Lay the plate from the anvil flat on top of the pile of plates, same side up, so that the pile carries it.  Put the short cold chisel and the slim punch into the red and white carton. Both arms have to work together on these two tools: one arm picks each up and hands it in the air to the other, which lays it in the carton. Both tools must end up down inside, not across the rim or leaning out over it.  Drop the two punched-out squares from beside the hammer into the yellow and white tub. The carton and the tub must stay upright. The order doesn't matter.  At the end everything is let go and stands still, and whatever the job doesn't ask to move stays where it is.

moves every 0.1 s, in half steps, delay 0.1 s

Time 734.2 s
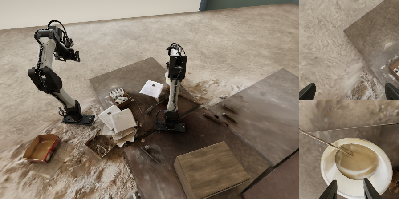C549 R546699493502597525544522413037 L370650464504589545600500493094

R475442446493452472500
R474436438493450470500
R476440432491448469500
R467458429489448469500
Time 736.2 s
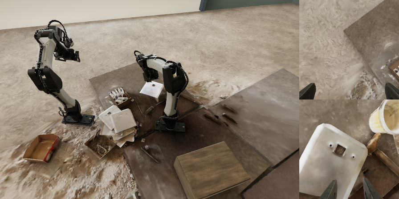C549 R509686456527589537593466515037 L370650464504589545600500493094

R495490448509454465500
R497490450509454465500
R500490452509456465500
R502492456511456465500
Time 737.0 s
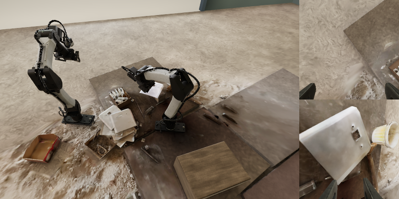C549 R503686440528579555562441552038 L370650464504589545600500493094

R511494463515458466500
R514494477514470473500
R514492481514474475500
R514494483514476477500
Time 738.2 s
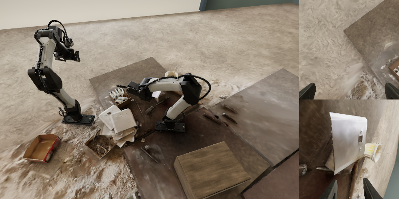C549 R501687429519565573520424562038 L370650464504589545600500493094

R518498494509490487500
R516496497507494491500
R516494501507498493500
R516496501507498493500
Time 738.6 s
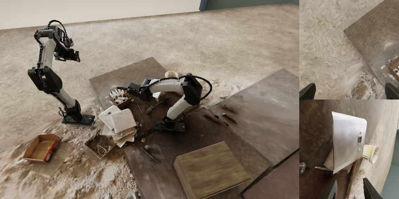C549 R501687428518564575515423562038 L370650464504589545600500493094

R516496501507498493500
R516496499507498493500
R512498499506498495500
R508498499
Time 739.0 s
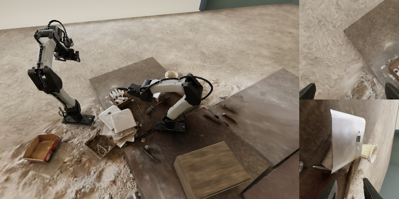C549 R503686428518562576514422561038 L370650464504589545600500493094

R506500499
hold
hold
hold
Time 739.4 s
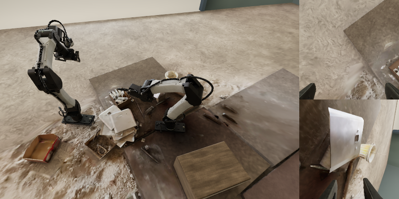C549 R503686428519561577513421559038 L370650464504589545600500493094

R502514500506502497500
R502526502512502497500
R503550506526504496500
R499568512538506497500
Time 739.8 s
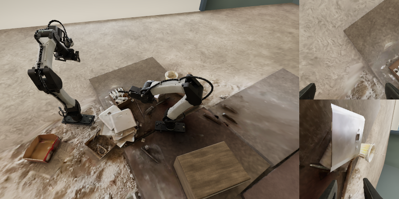C549 R505689428520558579509418557038 L370650464504589545600500493094

R498568520540506498500
R493554529539506506500
R487532537534506515500
R486524541528506518500
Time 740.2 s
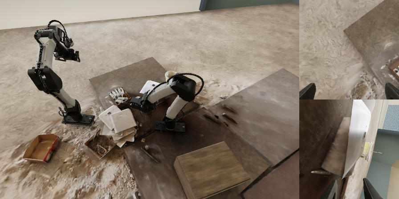C549 R507701429524543587501411545038 L370650464504589545600500493094

R488520545519504512500
R490516543513502509500
R487510535511500507500
R487506531507500507500
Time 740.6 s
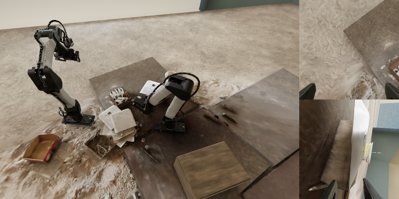C549 R508705433524538589504407538038 L370650464504589545600500493094

R489504529505500506500
R494506527
R494510525
R494510521
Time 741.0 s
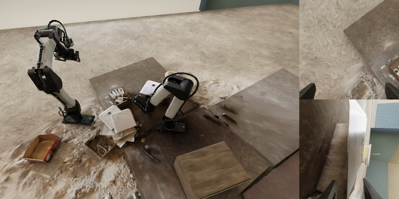C549 R507706437524535591505406534038 L370650464504589545600500493094

R494512521
R492514521499498506500
R492514517497498506500
R489512513497498506500
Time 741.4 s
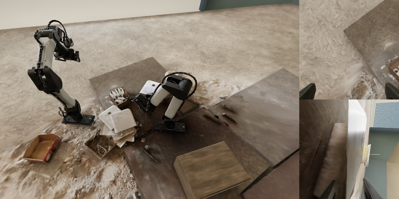C549 R508706439525533591504406533038 L370650464504589545600500493094

R489508509497498506500
R491510507497498506500
R493510507497500506500
R493510507497500506500
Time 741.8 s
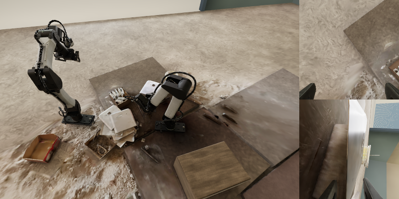C549 R508706440524534591504406534038 L370650464504589545600500493094

R495508507499500506500
R492504505
R494500503
hold
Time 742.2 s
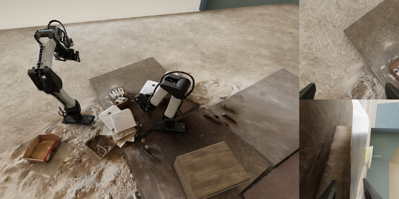C549 R507708441523535591506406534038 L370650464504589545600500493094

hold
hold
R500498500500500500489
R500498500500500500489
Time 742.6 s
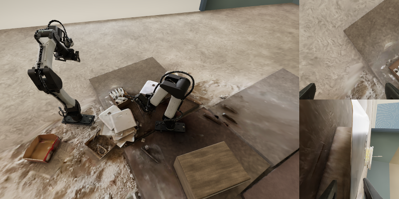C549 R507708441523535591507406535035 L370650464504589545600500493094

R500496500500500500467
R500494500500500500473
R500488500498500498489
R500500496489496495491
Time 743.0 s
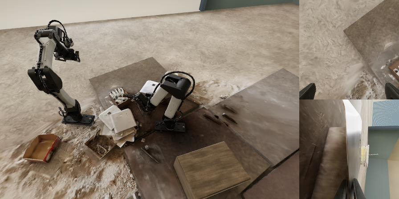C549 R507705442525531592510405529010 L370650464504589545600500493094

R499494494488494495492
R499492494485494493493
R499494492483492492494
R497498490481490488495
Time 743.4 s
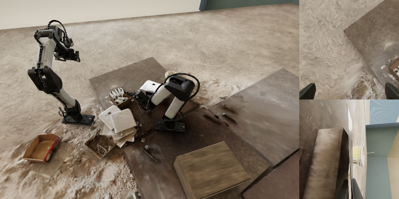C549 R507700442526528592513404526005 L370650464504589545600500493094

R497480488483490488500
R497456490483492490500
R493434489485490491496
R489418489489490493496
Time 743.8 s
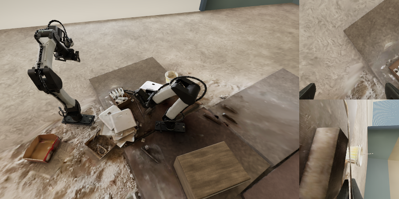C549 R507695442524533591510406531005 L370650464504589545600500493094

R472422478495484492496
R455436466497476492496
R439462451499466492496
R435474446499464494496
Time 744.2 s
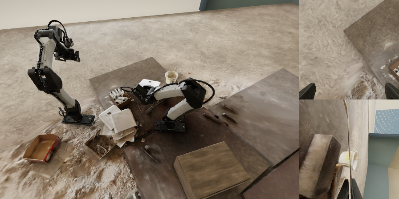C549 R501686438515536592505407536005 L370650464504589545600500493094

R448476457502472500496
R448474455502472504496
R443470449505470506496
R447470453505472508496
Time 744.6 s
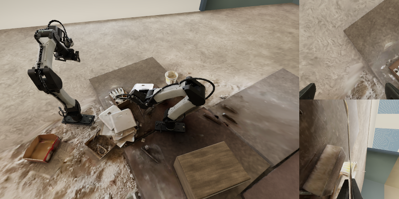C549 R492687430498538593493408537005 L370650464504589545600500493094

R449468448505472510496
R449468442505470510496
R455468448505474510496
R456470442503472510496
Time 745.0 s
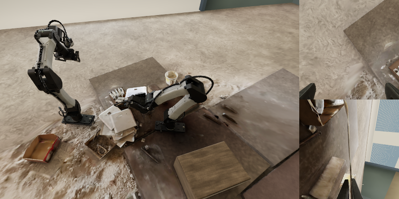C549 R483687421481538590486408536005 L370650464504589545600500493094

R460470437503472510496
R463470443503474510496
R466468439503472512496
R468468433501470512496
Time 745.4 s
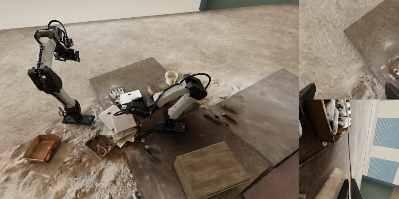C549 R477687411465538586480408533005 L370650464504589545600500493094

R472470438501474512496
R476472434501472510496
R477474430501470508496
R482474435501474508496
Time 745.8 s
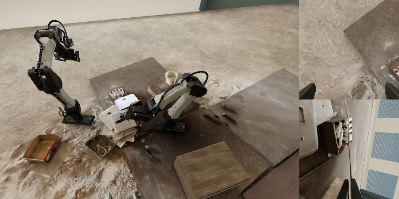C549 R472686400450538578475408529005 L370650464504589545600500493094

R486478439501476508496
R491480445501478508496
R491482445501478508496
R495482464501486508496
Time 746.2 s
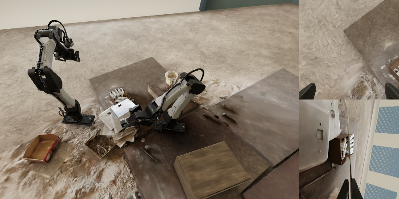C549 R470686389438538569471408525005 L370650464504589545600500493094

R498492478501492508496
R499500486501496508496
R499506484499496508496
R499510486499496508496
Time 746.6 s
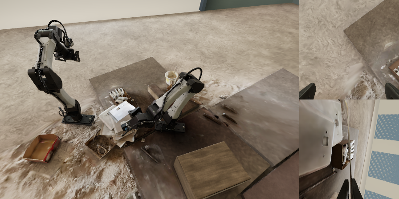C549 R469687385434538565469408523005 L370650464504589545600500493094

R497508488499498508496
R497508492499498510496
R497510494499500510496
R497510494499500508496
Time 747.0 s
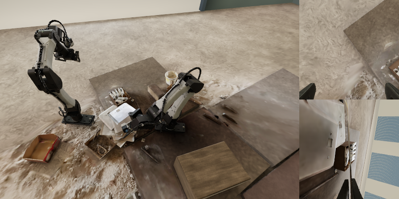C549 R469689385433538563469408523005 L370650464504589545600500493094

R495504494501500508496
R495498494499500508496
R497494494499500508496
R498494496501500508496
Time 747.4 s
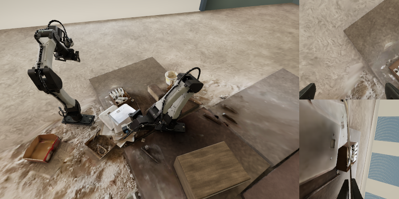C549 R469691384432538563470407523005 L370650464504589545600500493094

R498494496501500508496
R500494496501500506496
R500492498
R500492500
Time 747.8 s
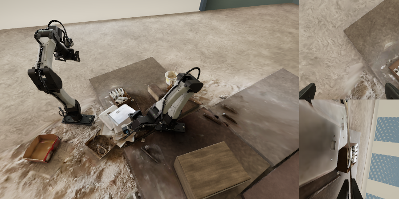C549 R469692384431537562470407523005 L370650464504589545600500493094

R500492502
R500494502
R500494502
R500496502
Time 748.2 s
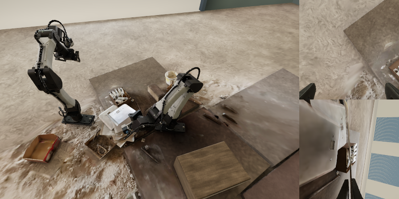C549 R469691384431536563471407522005 L370650464504589545600500493094

hold
hold
hold
R494504501
R490510503
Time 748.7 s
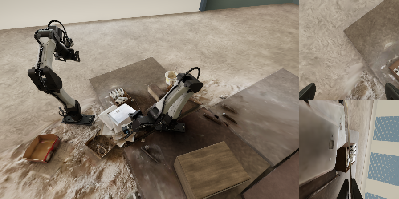C549 R469691384431536563472407523005 L370650464504589545600500493094

R486518505
R487524507
R491536509
R494546503
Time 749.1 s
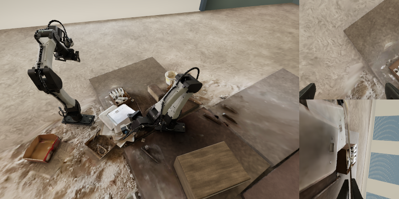C549 R468692384431534564474406523005 L370650464504589545600500493094

R500552496
R503554494
R503548492
R503546490
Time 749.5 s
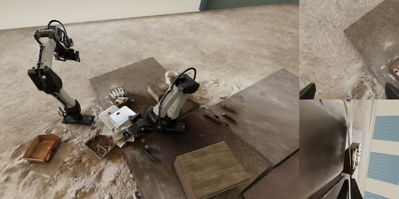C549 R468699385432534565473406521005 L370650464504589545600500493094

R505548491496496498514
R509554491497496494500
R509552493497494492500
R505542491495496494492
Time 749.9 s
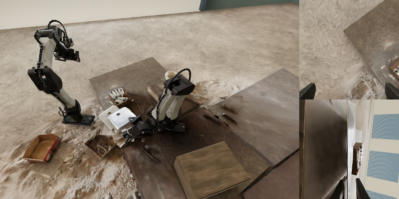C549 R468705384432533566475406521017 L370650464504589545600500493094

R503532494494496497495
R502528496496496496500
R506522495493496491505
R509518493489496485500
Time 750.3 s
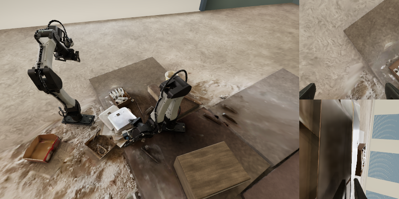C549 R468708383432533565476406522013 L370650464504589545600500493094

R515514489484496479505
R519510484482494474500
R522510476479494472500
R530514475481494466500
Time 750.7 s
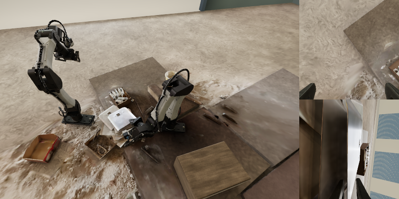C549 R469707382432539563473408528018 L370650464504589545600500493094

R538520474485496465500
R544518476487496467500
R543508482491498473500
R537496491494500478500
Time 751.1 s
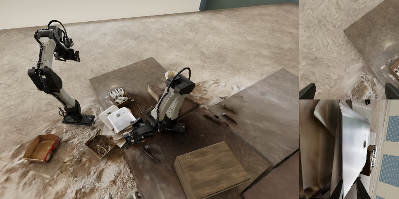C549 R472707378435549558465413534018 L370650464504589545600500493094

R534470495492502479520
R531450493490504475520
R528428495483506465511
R530420501478508456500
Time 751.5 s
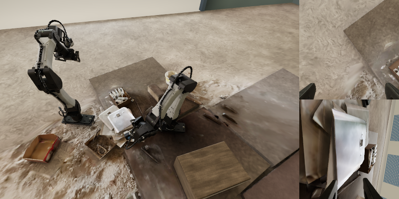C549 R473700375436553555464416540037 L370650464504589545600500493094

R537438511479508452500
R544460518483506451500
R548494518492502457500
R545510514497498464500
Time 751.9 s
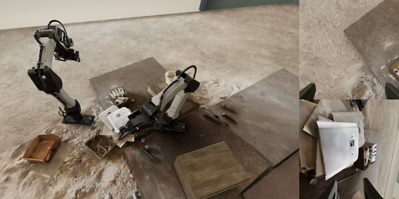C549 R472687373443565551459424551038 L370650464504589545600500493094

R537514511499498472500
R531510507498498476500
R525506506498498480500
R523504506498498482500
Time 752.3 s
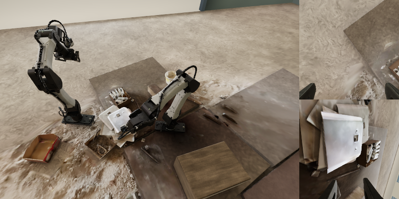C549 R474688374448569551454427551038 L370650464504589545600500493094

R518502504499498486500
R514502505499498488500
R510502503499498492500
R504500502
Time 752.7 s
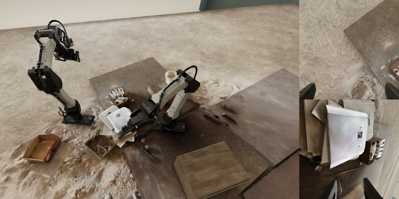C549 R477688375452572550450431552038 L370650464504589545600500493094

hold
hold
hold
hold
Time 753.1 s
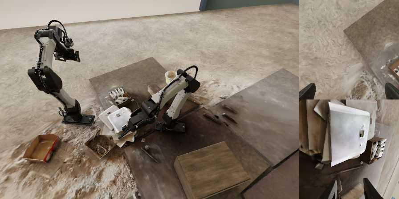C549 R477688375453573550448432552038 L370650464504589545600500493094

R498500500
R498502504496508504500
R499504510492516505500
R500508518487526507500
R502514522481538510500
R502518526477548512500
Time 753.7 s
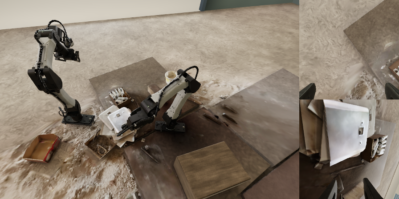C549 R477689377456574551453433557038 L370650464504589545600500493094

R505522528473556515500
R507526531469564517500
R509530535468572519500
R511534537466580521500
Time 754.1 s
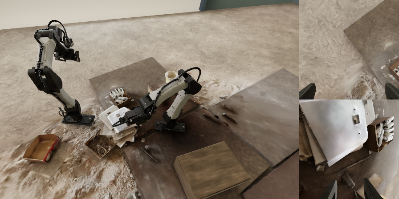C549 R478691383465578553476438575038 L370650464504589545600500493094

R513538537464588521500
R515538537464594523500
R518538539464598525500
R519536536465602529500
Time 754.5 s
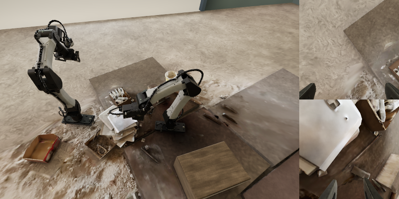C549 R481695391480583552518451586038 L370650464504589545600500493094

R521536536467606529500
R523538534469610529500
R523538532471612529500
R523536528473614529500
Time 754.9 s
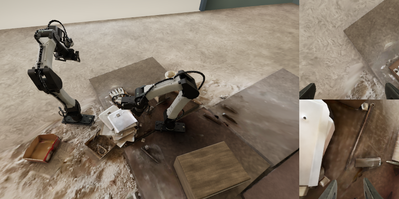C549 R485699399494589545566469569038 L370650464504589545600500493094

R522534526476614528500
R522534524478612528500
R524532522480610526500
R522530520482608524500
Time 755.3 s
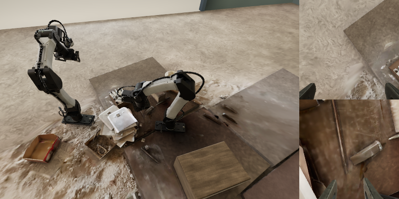C549 R489702405504593536594484530038 L370650464504589545600500493094

R522530518484604522500
R519530514486598517500
R517526512488592517500
R515526511487584515500
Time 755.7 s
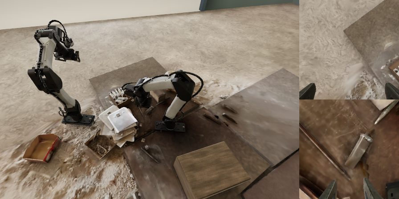C549 R494705410510596524596496474038 L370650464504589545600500493094

R513522509489576513500
R509522505491566511500
R506520501491556509500
R502518500493544507500
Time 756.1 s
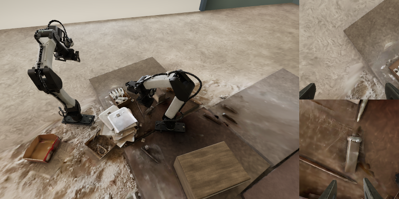C549 R497707412511598517581501441038 L370650464504589545600500493094

R502516500494532503500
R498516498494520501500
R498514496496512500500
R496512496496508500500
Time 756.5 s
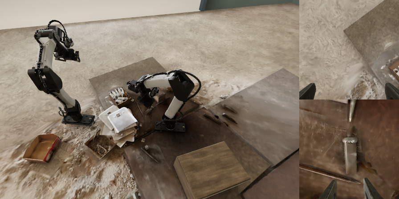C549 R498707413511598513572502431038 L370650464504589545600500493094

R498512496496506500500
R498512496496506498500
R500510498
R500508498
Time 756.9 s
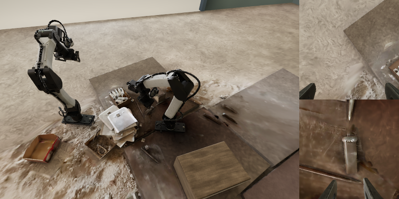C549 R497708412511599512570501429038 L370650464504589545600500493094

hold
hold
hold
hold
